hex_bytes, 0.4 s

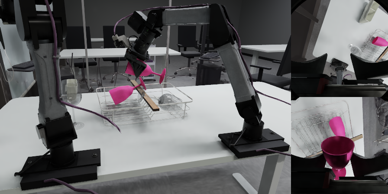R -37 206 925, -49 83 28, 5 -30 95, 76. L -422 69 710, -32 86 40, 77 -1 64, 87. Camera 401, 0 34 94, 100 0 0

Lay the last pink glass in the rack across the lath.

8B05B097A9296A65EC2A38037A37F37F380E840002
